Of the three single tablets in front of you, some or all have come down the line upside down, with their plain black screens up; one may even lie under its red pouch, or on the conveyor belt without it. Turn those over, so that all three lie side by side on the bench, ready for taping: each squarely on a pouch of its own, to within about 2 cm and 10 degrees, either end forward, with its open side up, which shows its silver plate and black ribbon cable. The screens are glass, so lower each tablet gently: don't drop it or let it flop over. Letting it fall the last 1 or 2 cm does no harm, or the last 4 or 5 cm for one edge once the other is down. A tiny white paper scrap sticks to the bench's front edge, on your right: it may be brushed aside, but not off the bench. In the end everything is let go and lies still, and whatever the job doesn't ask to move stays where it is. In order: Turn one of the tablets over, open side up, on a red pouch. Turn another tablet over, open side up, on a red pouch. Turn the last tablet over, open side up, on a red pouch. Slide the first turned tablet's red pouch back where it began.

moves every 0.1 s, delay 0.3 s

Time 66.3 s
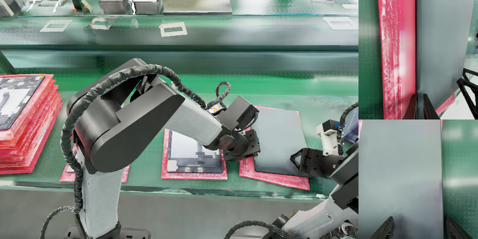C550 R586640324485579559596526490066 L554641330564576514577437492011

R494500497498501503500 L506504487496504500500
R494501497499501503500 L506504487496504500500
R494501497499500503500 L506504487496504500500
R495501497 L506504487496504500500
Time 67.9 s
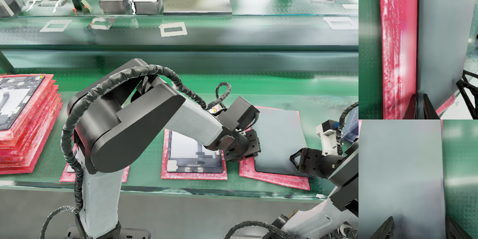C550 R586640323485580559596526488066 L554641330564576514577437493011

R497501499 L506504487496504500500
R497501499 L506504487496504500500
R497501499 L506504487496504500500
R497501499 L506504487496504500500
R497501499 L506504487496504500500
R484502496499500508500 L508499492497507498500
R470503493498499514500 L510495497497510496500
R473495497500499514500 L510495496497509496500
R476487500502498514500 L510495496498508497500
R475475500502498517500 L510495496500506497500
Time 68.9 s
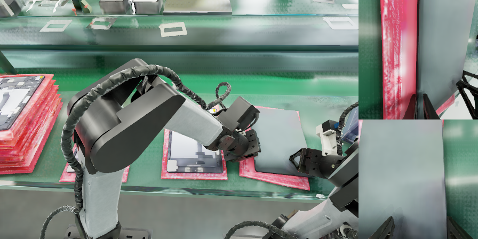C550 R585640323485579559596527488066 L554641330564576513577436493011

R473463500503498521500 L510495496500506498500
R469448502505498524500 L509496496500505498500
R465438505507497526500 L509496496499505498500
R458432507509498528500 L508496496499505498500
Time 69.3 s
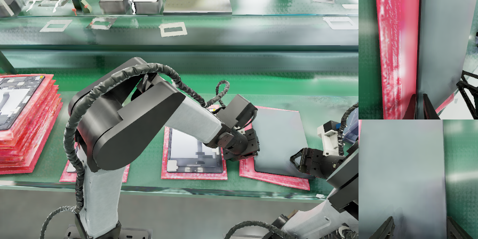C550 R585640322484581557594529485066 L554641330565575510576436492011

R451429508510498530500 L507497496499505498500
R446433510511499529500 L504499497499504499500
R444437512512499528500 L500501497499504501500
R442444514513499527500 L498503496500503502500
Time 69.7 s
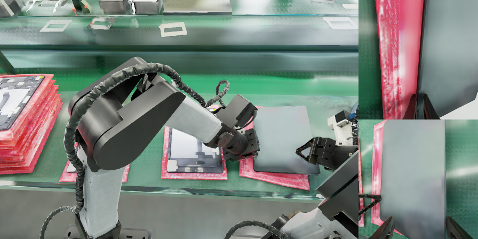C550 R584629321477581553590538481066 L554641330565575510576436492011

R443448516514499526500 L496505496500503503500
R444454517514498526500 L495506496500502503500
R451458517514498524500 L495508496500502503500
R469463516514500516500 L495508495500502504500
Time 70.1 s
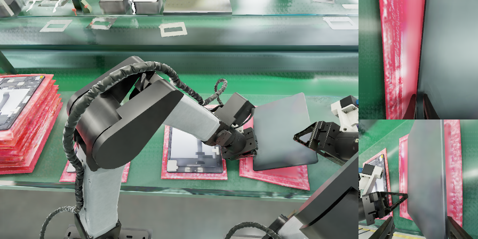C550 R575613322468575558584550480066 L553640330566575508575435493011

R481466516515500510500 L495509495500502504500
R488471515514499506500 L488498507500502504500
R494475514514499503500 L480486520500502504500
R498477514514498501500 L480459533504500507500
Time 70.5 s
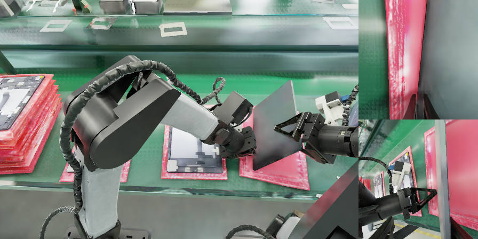C550 R562608323455567559572566480066 L552640331566575508576435493011

R502478514514498498500 L483432545509498510500
R504478515515498496500 L494408545515498512500
R505479515515498495500 L498396539518498514500
R506480515514498495500 L497398533520496518500
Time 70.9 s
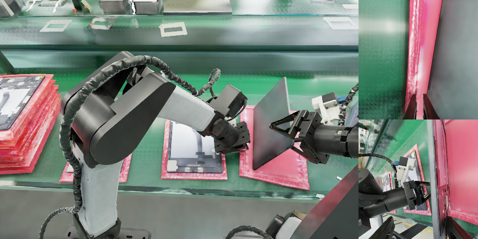C550 R558606323450563559566573479066 L547638337560579509580440494011

R507484513512499495500 L495408528520494522500
R507488511509499495500 L504436514520493526500
R507492509507499495500 L511466506519491530500
R505495505504499496500 L507495497514491529500
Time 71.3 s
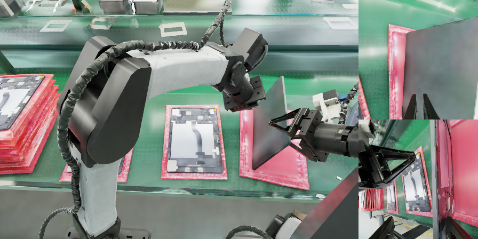C550 R557604324449560562565574482066 L551612352554580525584447488011

R503499502502500497500 L502502496512491525500
L488497500508492517500
R501502499 L482486506506493509500
R500503499 L482481507504494504500
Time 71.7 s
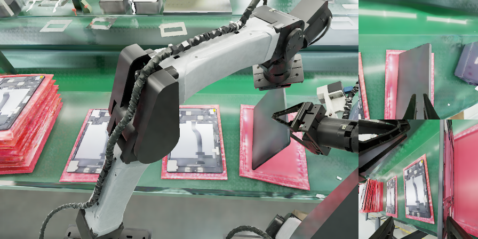C550 R558601327450556566567573489066 L564596355534582546594472482011

R500503498 L487480505503496501500
R500503498 L490481505503497500500
R500503498 L491484504502497500500
R500503499 L493486503502498499500
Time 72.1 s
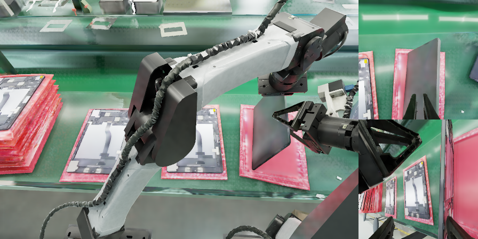C550 R559600327451556567568572490066 L562599355522583551597484484011

R500503499 L495489502
R500503498 L497493500
R500503498 L498493499
R500503499 L499493498
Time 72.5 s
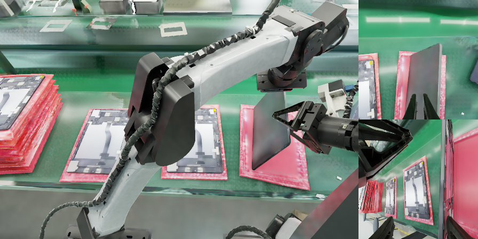C550 R559600327451556567568572490066 L561596356521582553598484486011

R499503499 L499493499
R499502499 L499493499
R499502499 L499494499
L499497499
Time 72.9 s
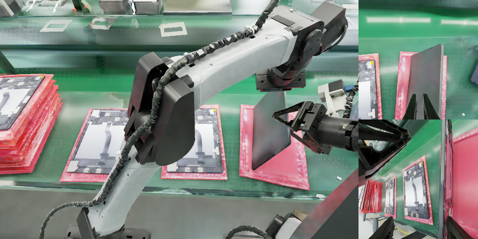C550 R559600327451556567569572490066 L560596356520582553598485487011

hold
L501503500
L502504500
L502503501
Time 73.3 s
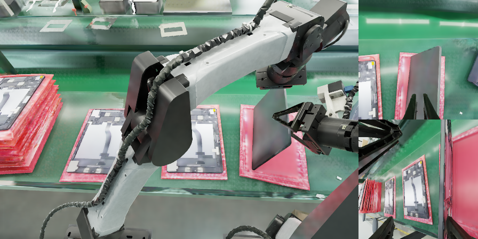C550 R559601327451557566569572489066 L560594356521582554598483486011

L502503501
L502503501
L502503501
L502503500
L502503501
L508505504499502500540
L514506506499505500540
L520509509499507500540
L521515508499508502525
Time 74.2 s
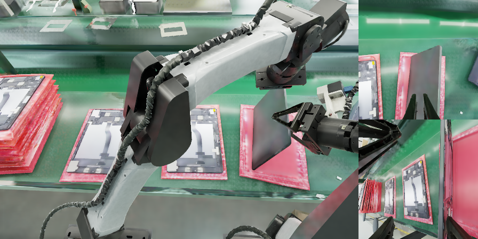C550 R559601327451557566569572489066 L560593356521582554598483486021

L517523504498508503515
L512528500498507504500
L509530498498505503500
L509533498499504502500
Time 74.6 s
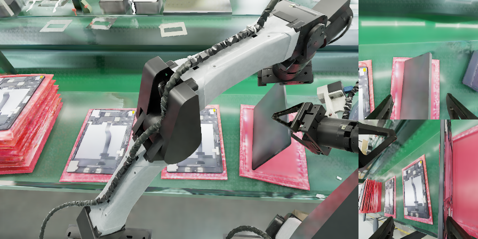C550 R559601327451557566568572489066 L565593359525580554597481483072

L510530498499503500500
L511525498
L511510498501503497500
L510502498501503497500
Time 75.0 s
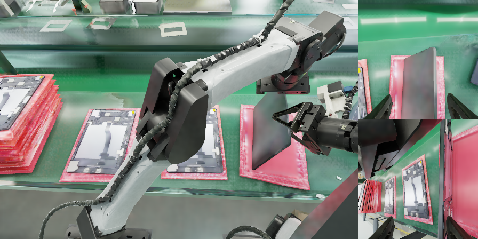C550 R559601327451557566568572489066 L566604359523583551597485481075

L508497497501502498500
L507496497501502498500
L506497496
L505497497
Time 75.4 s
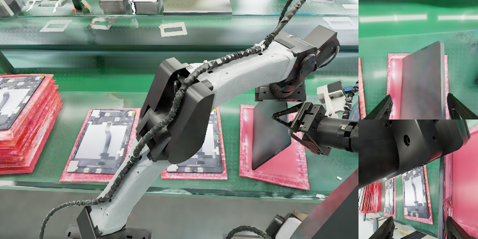C550 R559601327451557566568572489066 L567609359524583551597485480075

L504498497
L503498497
L502499497
L501499498
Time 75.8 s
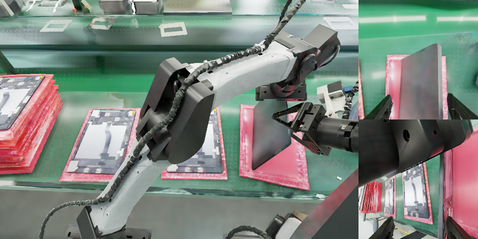C550 R559601327451557566568572489066 L568608360525582552597484480075

hold
hold
hold
R510493501499502494500 L484499503500500500460
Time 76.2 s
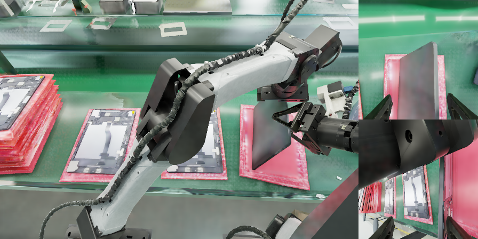C550 R559601327451557566568572489066 L569608359526582551596483479075

R519487503498503489500 L469499507500500500460
R535485504498506480500 L457496509500500500460
R548487504498508474500 L453488518502499498465
R553494501497509472500 L469486517503499497475
R555498500496509470500 L489489511503500496495
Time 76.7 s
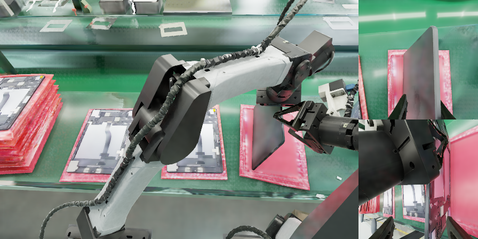C550 R560599327454559566571569488066 L564611357524584549596485478031

R549498502497508473500 L505460510506501492495
R545497503498507476500 L511431512509500488495
R534496503499505482500 L518426509507500476495
R526494503500503486500 L522429507504501466495
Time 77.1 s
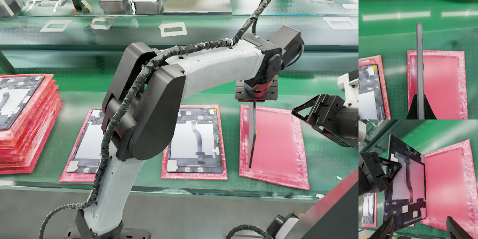C550 R572597327473569567583552480066 L553611361523584549597486479006

R520493504501502490500 L521454502498502458495
R517493504501501492500 L522472503494503453495
R516492504502501493500 L527481504493503449495
R515493504502501493500 L534477504495504445495
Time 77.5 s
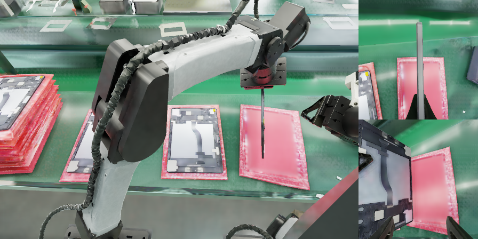C550 R578598327484574566588541476066 L557598361538578550592470476006

R512495503501501494500 L537475504497504443495
R507497502501501496500 L537470504499504442495
R504499501 L533470505501503445495
L530473507503503449495
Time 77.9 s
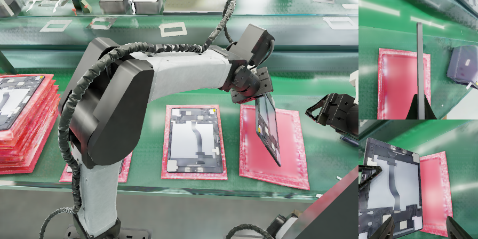C550 R580597327487573567589538476066 L557606359558570541580443483006

L525485509504502461495
L518498508503502471495
L511504508503501481495
L508506508503501486495
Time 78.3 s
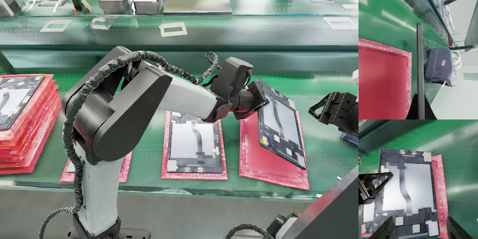C550 R582596328490573567591535476066 L563614357583542537549413489006

L505510507502500491495
L502516506501500494495
L501512505501500495495
L501506505501500496495
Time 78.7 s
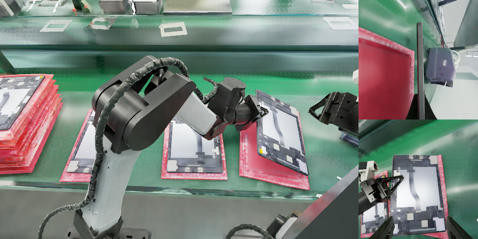C550 R582596328490573567591534476066 L565625357587535535541409492006

L500504505500500497495
L500504504500499497495
L500504504500499497495
L500504504500499497495
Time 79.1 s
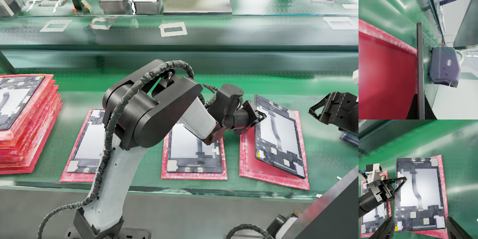C550 R582596328490573567591534476066 L565629357587535535540409492006

L500503505
L500503505
L500503504
L500502503
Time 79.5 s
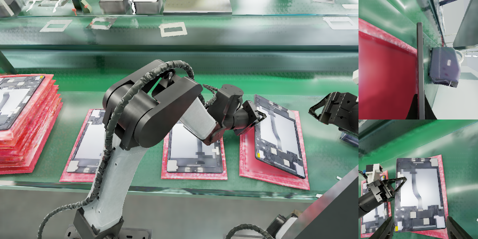C550 R582596328490573567591534476066 L565629357587534535539408492006

L500501502
L500500502
hold
hold
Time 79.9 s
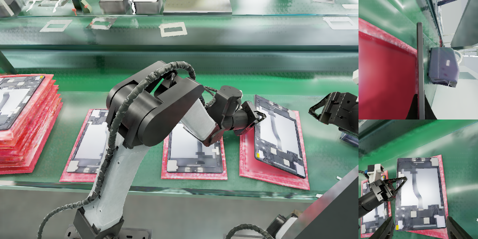C550 R582596328490573567591534476066 L565630358588532535537407492006

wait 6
R500500500500500501527 L498504503501500505530
R500500500500500501527 L497508504502500509530
R499500500500499501515 L497512505503500513521
R499500501 L497511505504501514500
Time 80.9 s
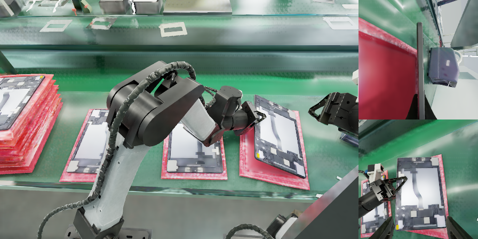C550 R582597328490573567591534476066 L565630358588532535537407492006

L496509504505502514500
L495509503505502515500
L492506502505503515500
L490503502505503515500
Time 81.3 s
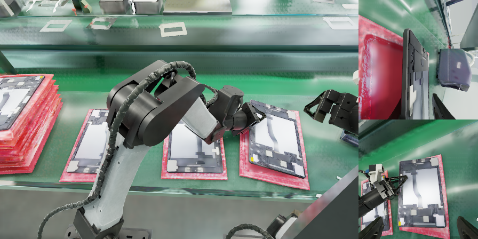C550 R582597328490573567591535475092 L564634359584540537546412492035

L486498502505503513500
L479498503504502514500
R500498500 L470495505503500514500
R501498500 L465491506502500513500
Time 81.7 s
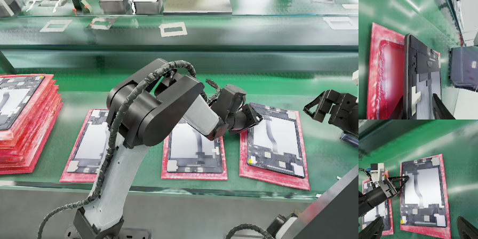C550 R582597328489573567590536476092 L562637361578550538557419488035

R501498500 L467479504501500512500
R501497501 L474466499501502511500
R501498501 L479455491500503510500
L481448487499503508500
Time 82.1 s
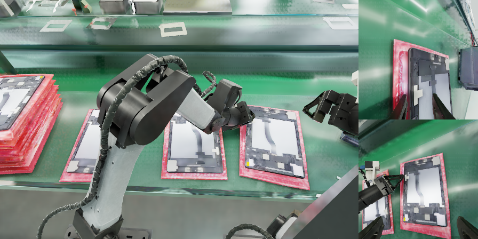C550 R582597328489573567590536476092 L555637364571557541567428484035

L476432486499502508500
L469420485498501509500
L465411484498501510500
L461409481497501511500
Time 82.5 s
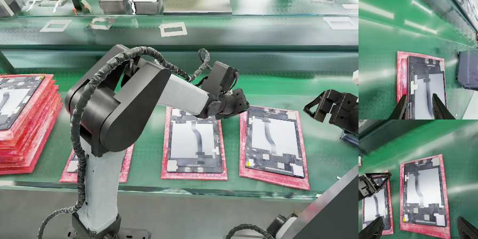C550 R582597328489573567590536476092 L549626365567561543572433483035

R497491501499500499500 L452421475495501514500
R494481502499499498500 L444434470492500518500
R490466503498499496500 L425464464491499522500
R485459503496498495500 L412486460492498525500
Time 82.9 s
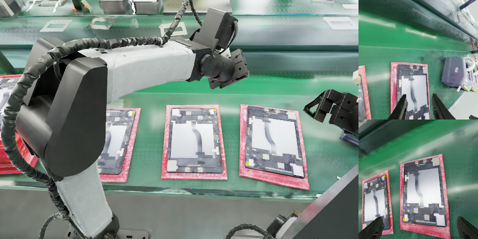C550 R582597328489573567590536476092 L542595366564560548575436481035

R474461504492498493500 L401506456492498528500
R467468504490497491500 L401512456493498528500
R459486505487497489500 L403516456493499528500
R460499505485498486500 L405517457494500527500
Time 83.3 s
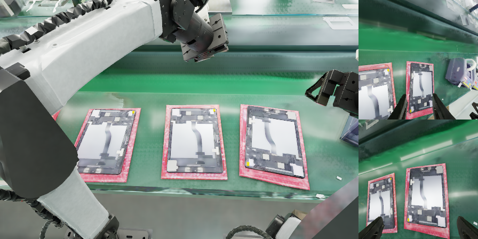C550 R580586331490572568593531481092 L524574364553567552583447484035

R466509504486501485500 L407514458494500526500
R474511505488503484500 L409512459495500526500
R486517505491506485500 L421515462495502523500
R493520505493506487500 L432521464494503521500
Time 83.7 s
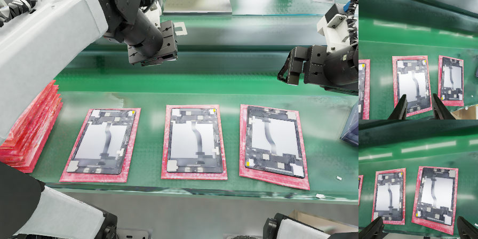C550 R561575336489579561598518495092 L489574356528578556596472492035

R503521503496507490500 L457530470494505515500
R507523503498507493500 L478534476494506509500
R509517503500507495500 L495525483496506504500
R508508504502506496500 L500511490499505501500
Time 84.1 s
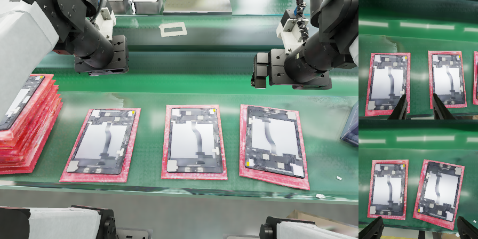C550 R551580337495585553600506499092 L462577350506582557600494498035

R507501504503505497500 L503501493501503500500
R506500504503504497500 L503500492
R505501502502504497500 L503502490
R505501502502504497500 L504503489498502499500
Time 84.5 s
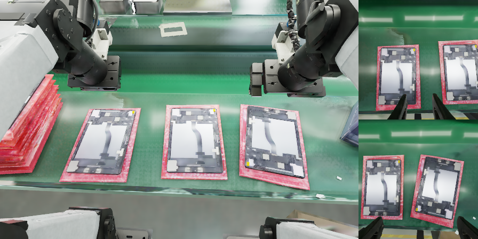C550 R551585337499587550600503497092 L458584346502585553600500495035

R504501501502503498500 L504503491498502499500
R503500501502502499500 L504502493498502499500
R502499500 L502504494497501499500
L502504495497501499500
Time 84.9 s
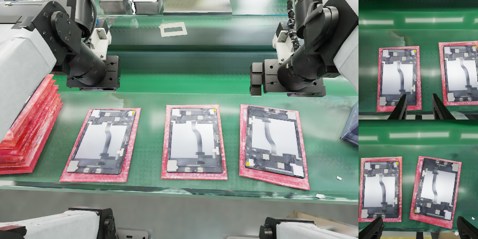C550 R552585338502586551600501495092 L458583346502583555600501495035

L502503497
L502501498
hold
hold
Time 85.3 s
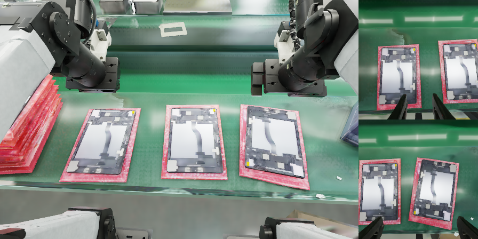C550 R553584338503585552600501493092 L458584345503584554600500494035

hold
hold
hold
L488511502501500498540
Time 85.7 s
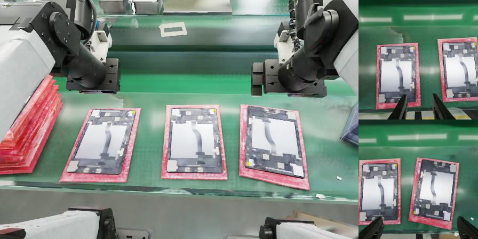C550 R553585338503585552600501493092 L458584344503585553600500494035

L477522502501499496540
L460540503501499492525
L452546507504500490506
L449550511507502488500
L449551515509505488500
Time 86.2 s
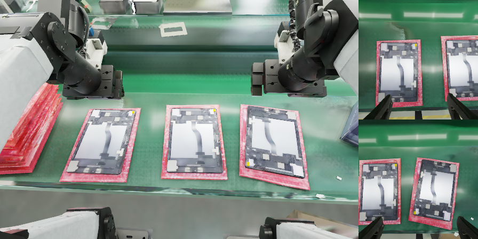C550 R553585338503585552600501493093 L455588343504586551600498496075

L450551519510506488500
L449551519511507489500
L457547518511507492500
L465544516511506494500
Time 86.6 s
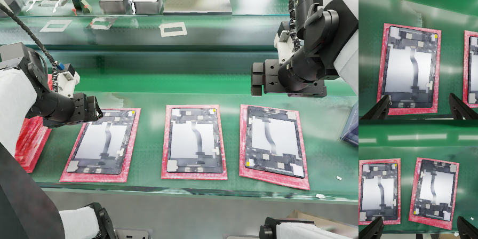C550 R553585338503585552600501493093 L434610342512587548598483506080

L480535514510506497500
L489528512509505499500
L495515510508504501500
L497506508506503501500
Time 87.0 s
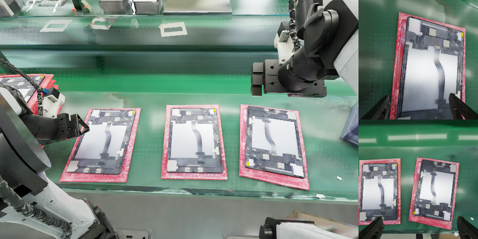C550 R553585338503585552600501493093 L420628344522583551596472504080

L497501505505501500500
L499501503503501499500
L500502501
L501502501
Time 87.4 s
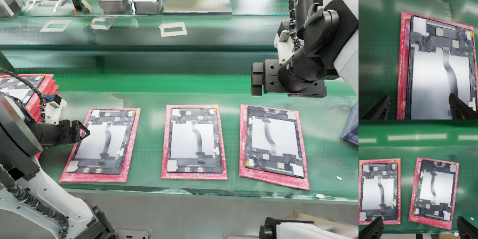C550 R553585338503585552600501493093 L418633346523581554596472500080

L501502500
L501502500
hold
hold
